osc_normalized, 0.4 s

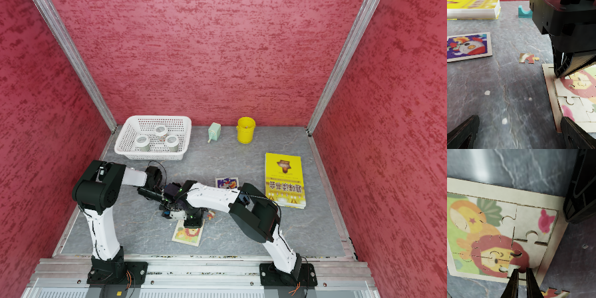R 178 38 20, -4 -3 -100, 100 -2 -4, 8. L 259 104 15, -19 -90 -40, -98 21 0, 93. Camera -118 -66 866, 63 0 -78, 1 -100 1

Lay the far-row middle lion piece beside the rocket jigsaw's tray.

[0.001, -0.001, -0.002, 0.000, 0.000, 0.000, 0.98, 0.000, 0.000, 0.000, 0.000, 0.000, 0.000, -0.99]
